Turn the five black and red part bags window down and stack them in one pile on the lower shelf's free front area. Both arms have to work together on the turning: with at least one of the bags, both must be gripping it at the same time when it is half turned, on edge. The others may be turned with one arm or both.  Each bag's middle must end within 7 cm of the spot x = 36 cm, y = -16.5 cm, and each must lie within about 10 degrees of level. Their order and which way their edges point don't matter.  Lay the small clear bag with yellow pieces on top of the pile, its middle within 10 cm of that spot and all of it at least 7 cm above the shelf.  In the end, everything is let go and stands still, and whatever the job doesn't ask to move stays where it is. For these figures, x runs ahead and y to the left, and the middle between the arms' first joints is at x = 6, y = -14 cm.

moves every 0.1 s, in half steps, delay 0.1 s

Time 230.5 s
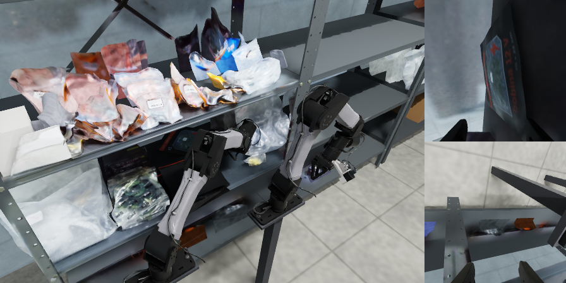C538 R606712462464592485435463433045 L502703508433536564528593478059

L488568511
L490560508
L491554506
L489552505
L491552503
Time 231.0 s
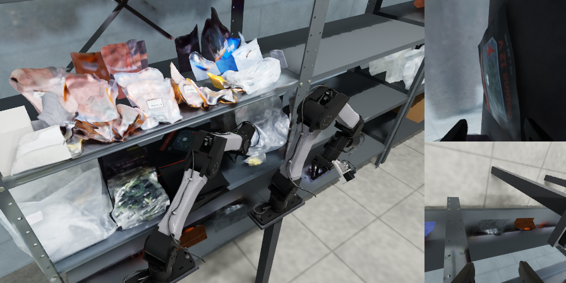C538 R606712462464592485435463433045 L502706509432535565528594479059

L491552503
L491552503
L491548503
L492530501
L496516502
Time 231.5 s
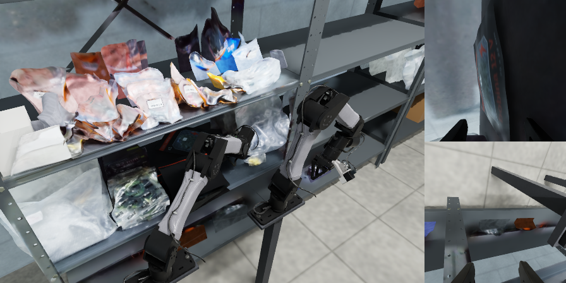C538 R606712462464592485435463433045 L501710509431534564527594479059

L497516500
L498516499
L500516500
L501516498
L501516498
L501514498
L501514498
L494514505
L488512514
L478512521497502500500
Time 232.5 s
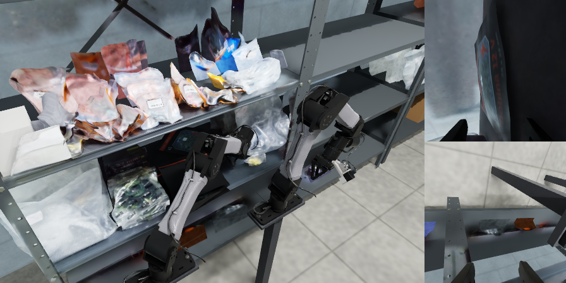C538 R606712462464592485435463433045 L500710510431533564527594480059

L471512528
L464510534
L464510534496502502500
L469510530
L473510528
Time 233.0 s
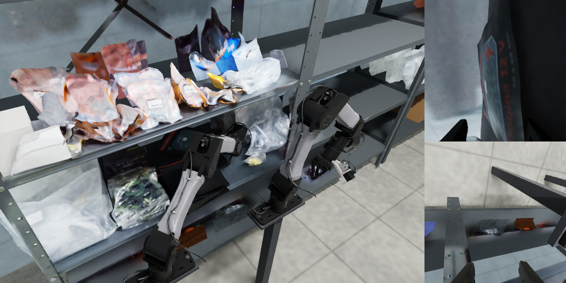C538 R606712462464592485435463433045 L494710515430532564526595482059

L485510519496504499500
L488512514
L492512509
L495512507
L494512505
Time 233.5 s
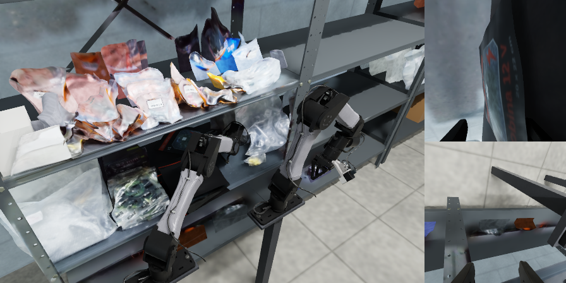C538 R606712462464592485435463433045 L492710517430531565525595481059

L494512505
L494512505
L494512505
L494500505497502500460
L492488504499502502460
L491460503504500505460
L491434503507498507480
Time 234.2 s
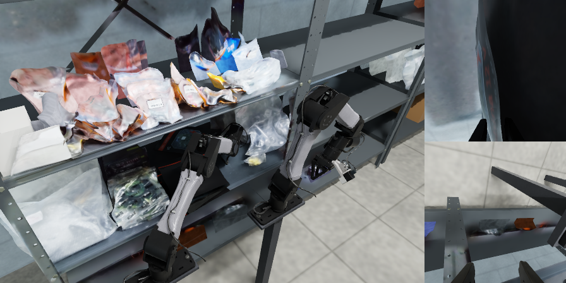C538 R606712462464592485435463433045 L492712517431532565524595479014

L489420502510498507493
L487410501510498507500
L490410500508500506500
L490406500509498504500
L492410501509498501499
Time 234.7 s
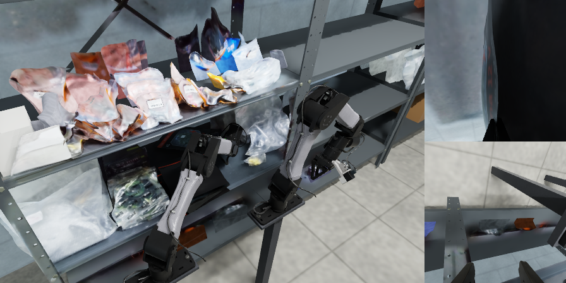C538 R606712462464592485435463433045 L491710517430528565520596480001

L492416501509498501500
L493418500510498500500
L493418500510498500500
L493418500510498500500
L494420501508498499500
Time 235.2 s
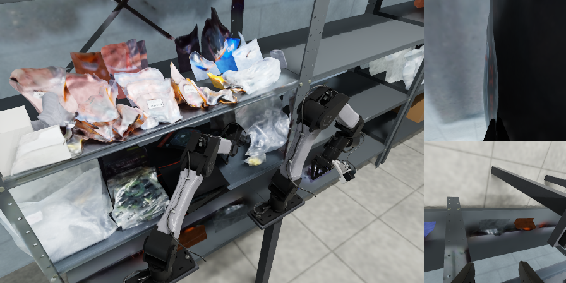C538 R606712462464592485435463433045 L491709517430528565519596480000

L494426501508498499500
L500436500508498499500
L503448500507498500500
L507460500507500500500
L508468503508500499500
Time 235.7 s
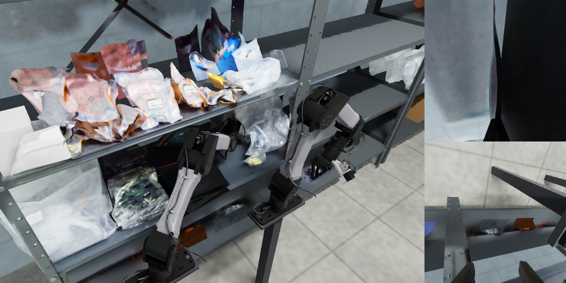C538 R606712462464592485435463433045 L489703517429527565519596480000

L506476502508498499500
L505484503507498497500
L503490502506498499500
L502490501
L500490503506498499500
L503490502
L502490504
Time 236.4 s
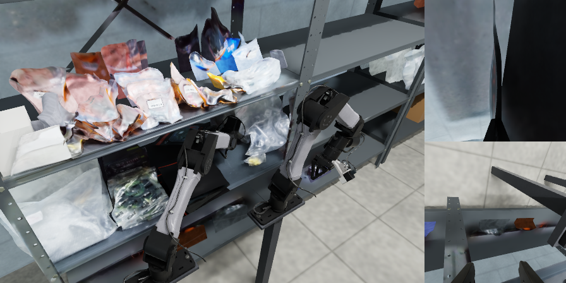C538 R606712462464592485435463433045 L489701517429527565519596481000

L502492504
L502492504
L503494502
L503496502
L503496502
L503496502
L503496502
L503498502
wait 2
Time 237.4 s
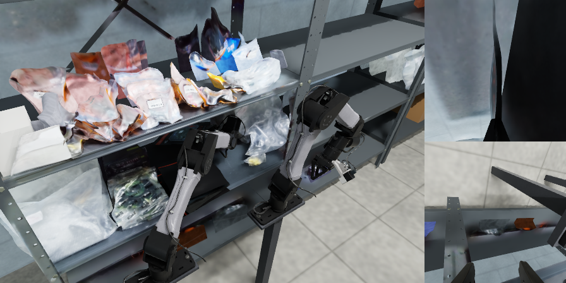C538 R606712462464592485435463433045 L489700518428526565519597483000

hold
hold
R500500500500500500493 L493494495502492501500
R500500500500500500493 L484486491504484505500
L486476475505474506500
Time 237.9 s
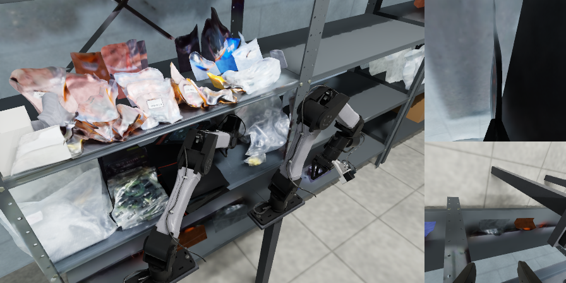C538 R606712462464592485435463433040 L489698518428524565521597487000

L488486458502468511500
L516498428494476513500
L542520408484484516500
L570532383471500517500
L584506369468512514500
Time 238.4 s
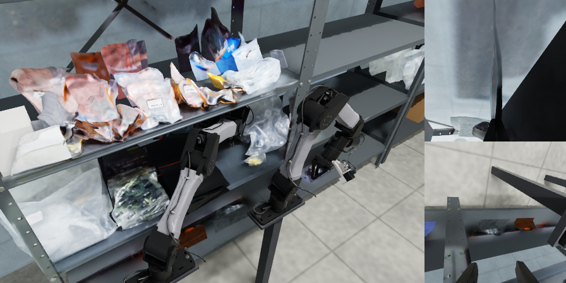C538 R606712462464592485435463433038 L494682512421518558526597505000

L579478355463520511500
L566440346465524505500
L546416342463526496500
L534418339461528493500
L523440331454530490500
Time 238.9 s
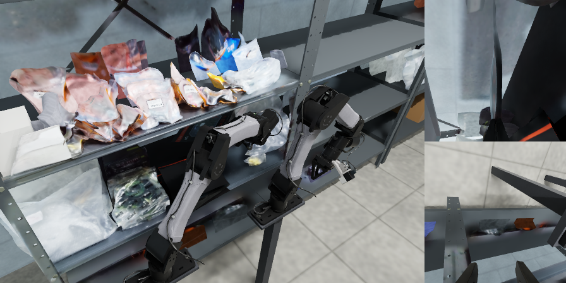C538 R606712462464592485435463433038 L515668487434526570531595493000

L516464326445534488500
L508480320438538484500
L503484317434540476500
L494488308430540464500
L490492301426540453500
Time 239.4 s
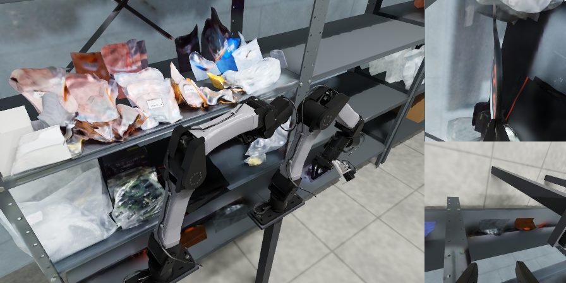C538 R606712462464592485435463433038 L523646456464551578548582468000

L481510297420536444500
L478522297415532436500
L476546310410518433500
L478560321404508431500
L483574347401490429500
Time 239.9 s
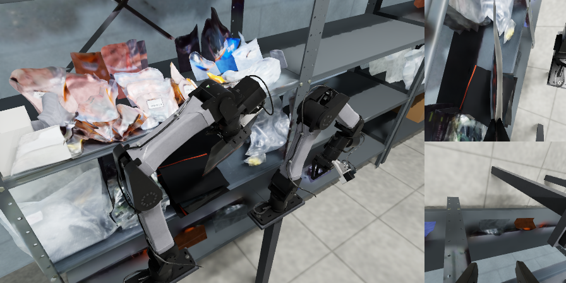C538 R606712462464592485435463433038 L519634422515578561569536437000

L484578369398476426500
L485576402408462422500
L491566425419452414500
L499554463440446407500
L507542493458442400500
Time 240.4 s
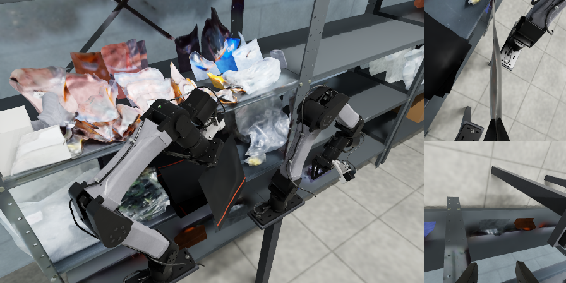C538 R606712462464592485435463433038 L507643404543583535586473457000

L515536527476448398500
L519528550489454397500
R499500504502496497500 L520520570503466402500
R501500508506494495500 L514510578515476405500
R474490516515480486500 L500500580524484417500
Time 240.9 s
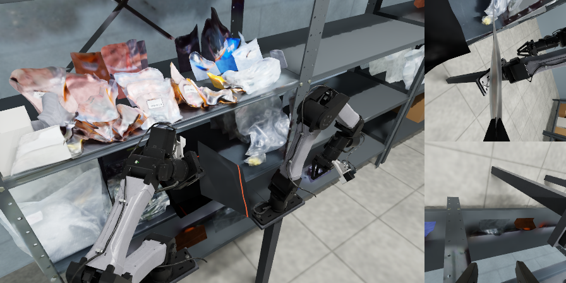C538 R606712462463592485435463433038 L499655411562551560564423500000

R451480525525468478500 L487498581528488425500
R418464533537454467500 L468492578529488437500
R405458541547446460500 L454490573529488445500
R397464543553440459500 L431496571520484453500
R399468547556440458500 L413510573513480458500
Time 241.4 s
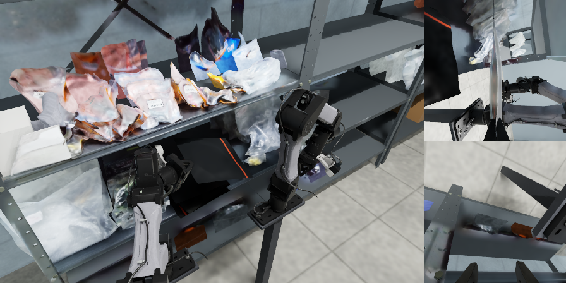C538 R589706463480598493450483415038 L488660426556522580533406503000

R405474556555438463500 L408534570500482466500
R408476565554440467500 L411554562492484473500
R411478575552442471500 L452556535497498483500
R414478581550444474500 L485554514506510492500
R409478585545446473500 L514556498509516497500
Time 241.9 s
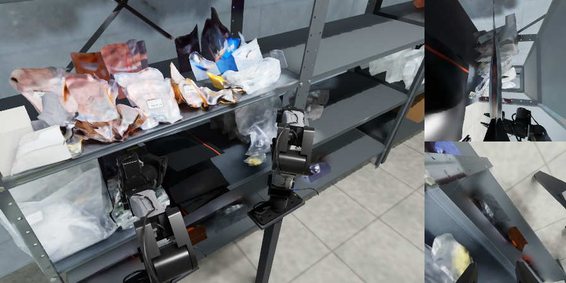C538 R565701469494598517499517402038 L466668441538518591513402514000

R401478590544446475500 L522556493512520501500
R399490576535450478500 L524568487504518498500
R402498563527458482500 L524578483496518495500
R434498556521476488500 L526576479491518492500
R457488555523490494500 L528570478488518489500
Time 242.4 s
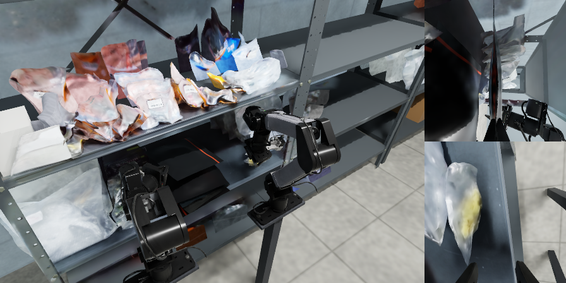C538 R545703473497597523544522413038 L466680441539517591512402514000

R474474558526500501500 L528548478492518490500
R481470555527504504500 L528530478496518492500
R482472551524502504500 L529522479497518493500
R481474548522502503500 L528522478497516493500
R482474546522502503500 L528524478497516493500
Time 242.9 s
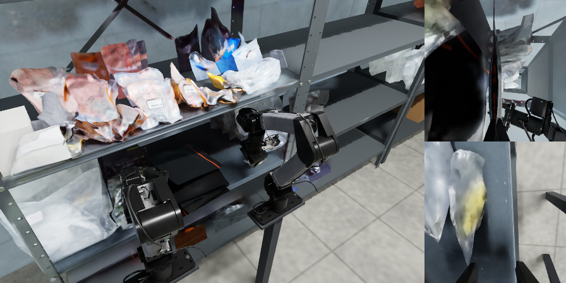C538 R543704474499597524547521414038 L466684441539519590510402516000

R482474546522502503500 L526524477497516493500
R483478542519502504500 L526522479495516494500
R488486531515502503500 L520512485498514496500
R492492519509500504500 L514504490500510497500
R496496509 L509504494500506500500
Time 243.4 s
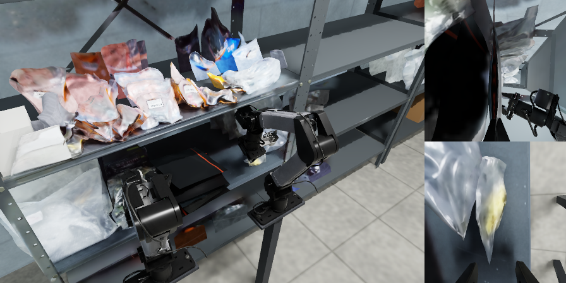C538 R542702479499595532546529416038 L469687439544519588508402517000

L505504496
hold
hold
hold
hold
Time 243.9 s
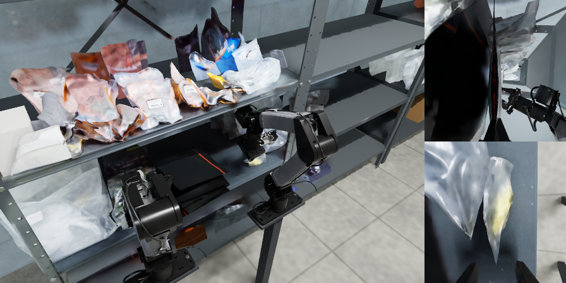C538 R541701480498594534546531417038 L470687438546519587508402517000

hold
hold
hold
R501502496
R501504496
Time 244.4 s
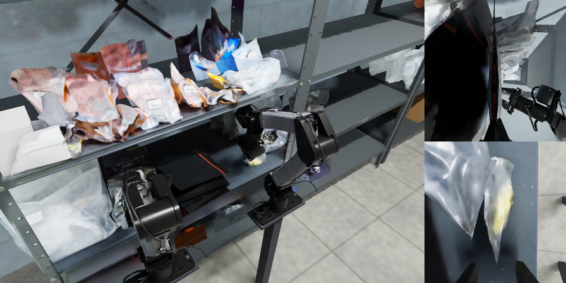C538 R541701480498594534546532417038 L470687438546519587509402517000

R501504496
R499504494
R501504496
R501504496
R501504496
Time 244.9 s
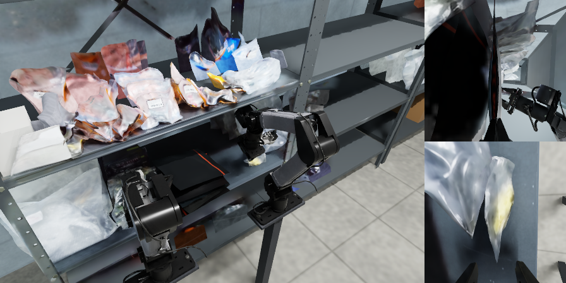C538 R541701480497594534546532417038 L470687438546519587509402517000

R497510505502498501500 L499500502498500499540
R495518514504494505500 L499500502498500499540
R496530519504496505500 L499500502498500499540
R500536524 L499500502498500499531
R499538526 L505506493495504497524
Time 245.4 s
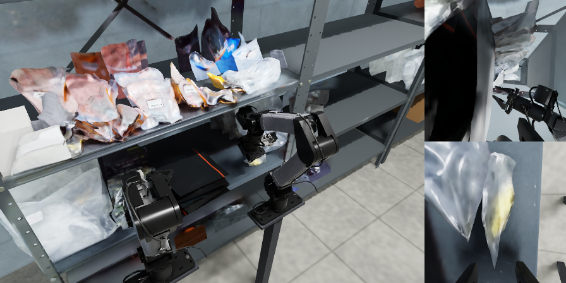C538 R541704481495594534547532418038 L470687438546519587509402517053

R496540527 L509512487492506494509
R496540527 L500504478494504491500
R496540527504502501500 L492494470494500488500
R502538518501504498500 L503452461507504490500
R504536512497504498500 L525420454518510491500
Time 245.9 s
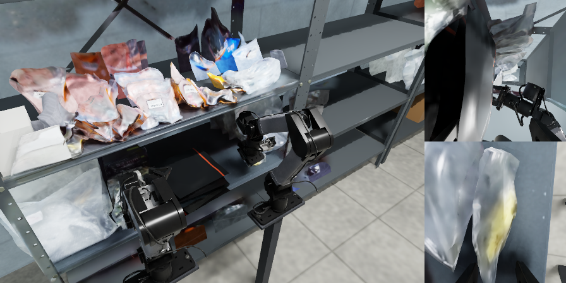C538 R541712483495594533548532418038 L468685437545517588508401515069

R506524509 L550406442525526496500
R504514508 L562412436524538500500
R503508507 L547446450508534499500
R504508505 L529464469500526497500
R504508505 L515480486495516494500
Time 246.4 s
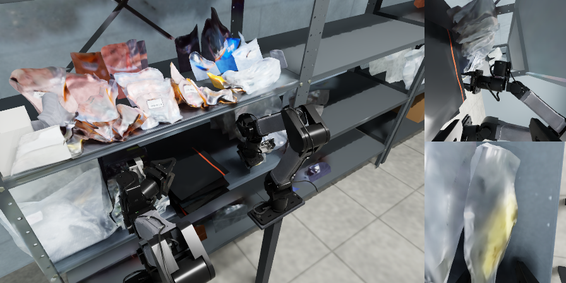C538 R541714484496595532548530417038 L474666427556500583516402489069

R505508503 L507488493493508493500
R503506502 L505498496491506492500
R503504502 L501498498491502492500
L500498500491502492500
L500496500493502493500
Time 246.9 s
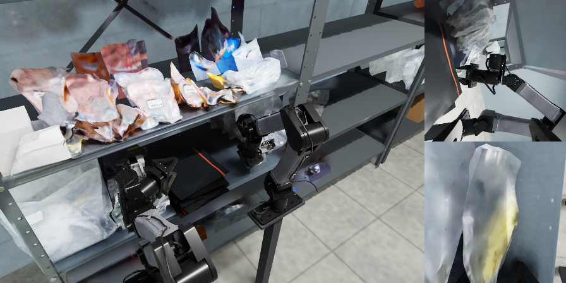C538 R541715484496595532547530417038 L476664426560500580516402489069

L500498500493502493500
hold
hold
hold
R500502500501500498462
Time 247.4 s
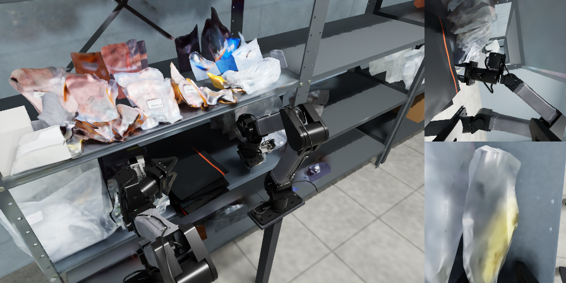C538 R541715484496595532547530417038 L476664426560501580512401491069

R500504500503500500462
R510506482493502495483
R518508464486502492484
R520480450484502491484
R523450438485504490490
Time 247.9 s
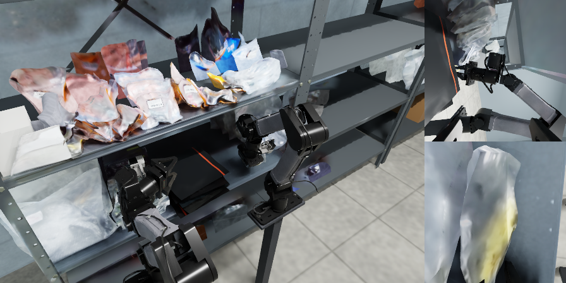C538 R542715483496595532547530417017 L476664426560501580512401492069

R509426452495502497490
R490404486509500504490
R487428501510500502490
R495456497
R502480490
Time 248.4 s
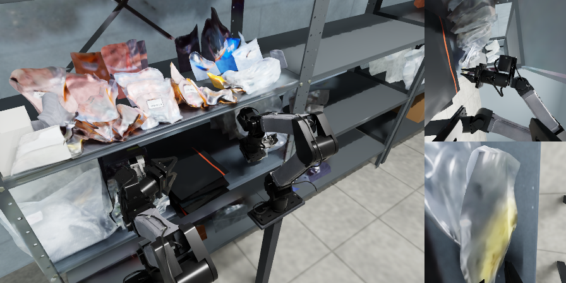C538 R541705480495594533547532417017 L476664426560501580512401492069

R503482492
R501480496
R498480499
R497482500
R499486502
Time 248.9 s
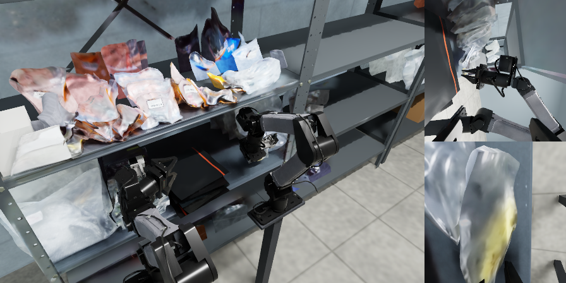C538 R542704479496595532547530417017 L476664426560501580512401492069

R502492501
hold
hold
hold
hold
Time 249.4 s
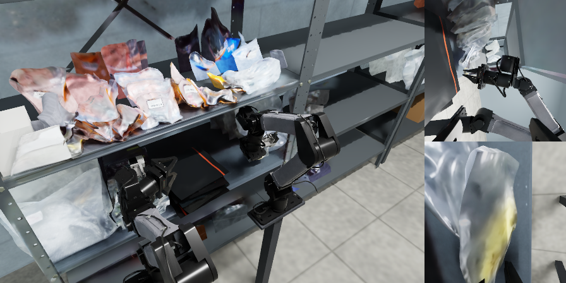C538 R542703479497594533546530417017 L476664426560501580512401492069

R506492492506508499490
R512484479512518496490
R494466467525512503490
R478458458534504507490
R453454455540490516490
R442456457541482519490
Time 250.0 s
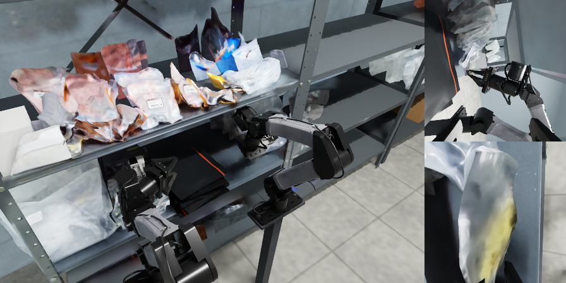C538 R536693475491587549545547424017 L476664426560501580512401492070

R420456461536474522490
R402452466534470524490
R383452465529470528490
R361446464527468531490
R349454458520470531490
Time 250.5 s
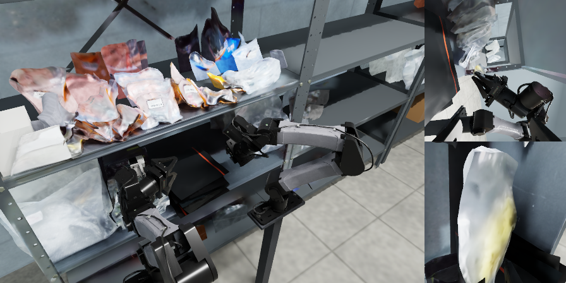C538 R519684462464573559555567450017 L476664426560501580512401492070

R339458454515472530490
R337472450506474526490
R338484448498478523490
R358496467495486521490
R374506481493492520490
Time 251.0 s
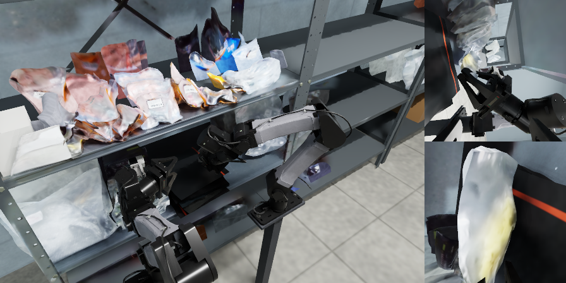C538 R490684451449569552562571466017 L476664426560501580512401492070

R415516492494496515490
R446526494495496514490
R472526495496498509490
R483530496497498508490
R491532496
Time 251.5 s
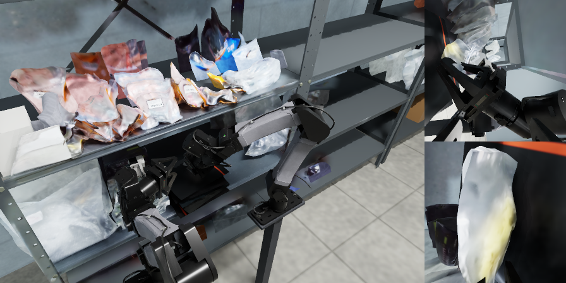C538 R481686450446567551559573465017 L476664426560501580512401491070

R493530495
R491522496
R491520496
R491522496
R492522497
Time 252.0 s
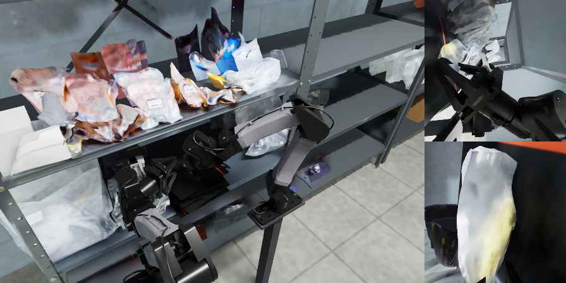C538 R481688450446567551559573465016 L476664426560500580512401491070

R492518497
R492510497
R493506495
R495506497
R498504496
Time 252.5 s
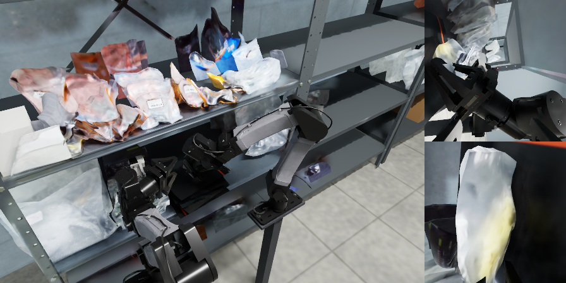C538 R480690450446567551558574465016 L476664426560500580512401491070

R500504497
R501504496
R501504496
R501504498
R503504500
R503504500
R503502500
R503502500
R503502500
R503502500
R503502500
R504502501
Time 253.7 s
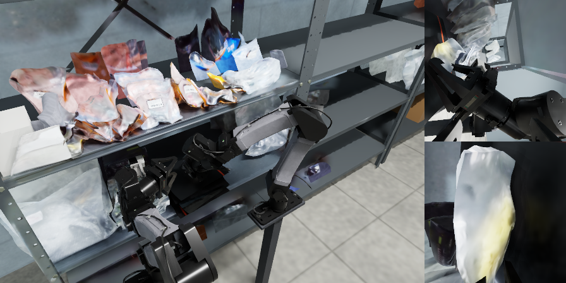C538 R480690450444567550558574466016 L476664426560500580512401491070

R504502501
R504502501
R500494503500500497526
R497486505500500497526
R498486506501502496521
R500488507
R510488507502504494500
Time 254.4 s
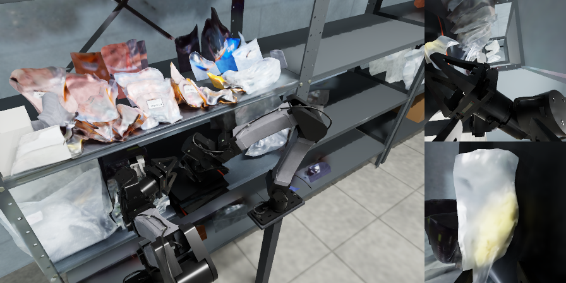C538 R479690449444568548559573465040 L476664426560500580512401491070

R519486504503506492500
R531476497503506492500
R541468490504506491500
R557450481508498491500
R565432477511492495500
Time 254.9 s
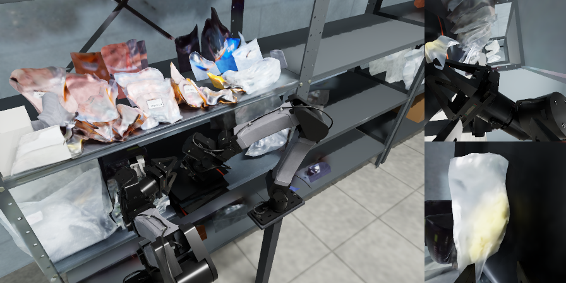C538 R482689447447571547562570464041 L476664426560500580512401491070

R562410477519482504500
R556398478523474509500
R541414490526476508500
R529436503524484504500
R515460513522494500500
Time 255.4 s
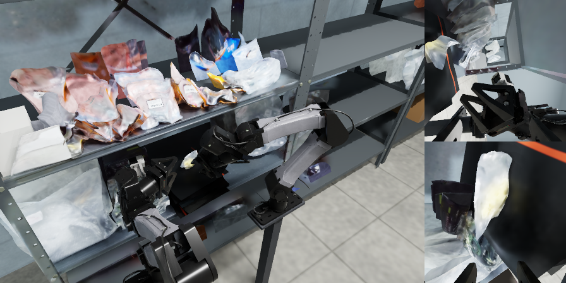C538 R491677440438567540564573477041 L476664426560500580512401491070

R510470514517498500500
R505470513515500503500
R504468515514502505500
R504468515512504504500
R504468515511504505500
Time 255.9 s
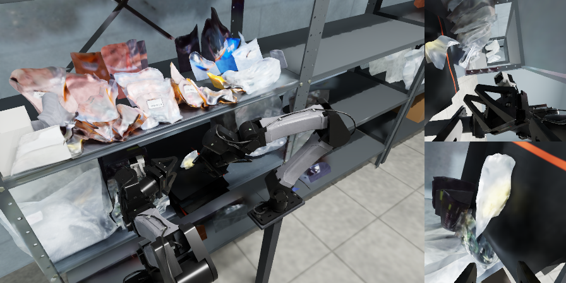C538 R492677440438567541566573482041 L476664426560500580512401491070

R502468511510504507500
R500472507507502507500
R499482504505502503500
R499492504
hold
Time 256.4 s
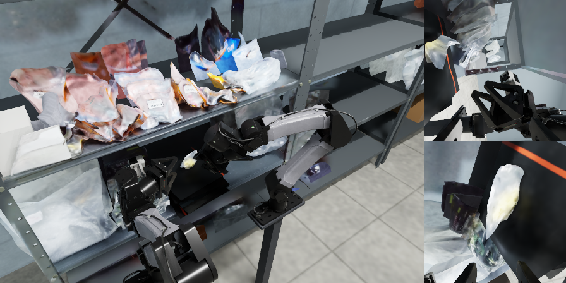C538 R493673442437563545564575484041 L476664426560500580512401491070

hold
R498504499
R498504499
R498504499
R498504499
R498504499
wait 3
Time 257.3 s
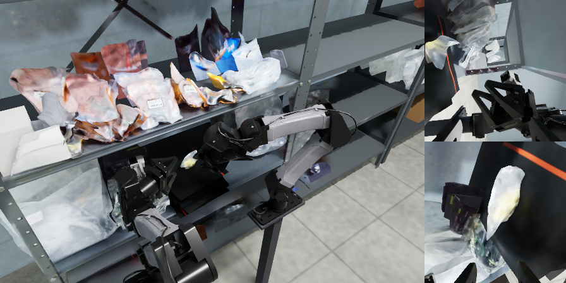C538 R493673442437563545564575485041 L476664426560500580512401491070

hold
hold
hold
hold
hold
